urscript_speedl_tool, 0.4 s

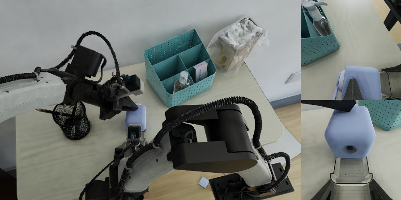R -38 720 298, 1 51 86, 100 0 -1, 55. L -44 647 383, 77 64 6, 6 2 -100, 0. Camera 739, 1 85 53, 100 -1 0

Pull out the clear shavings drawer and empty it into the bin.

speedl(in_tool([0.000, 0.001, 0.001, 0.00, 0.00, 0.00]), a=5) # right
rq_move(118) # right
speedl(in_tool([-0.001, 0.000, 0.001, 0.00, 0.01, 0.00]), a=5) # left
rq_move(255) # left
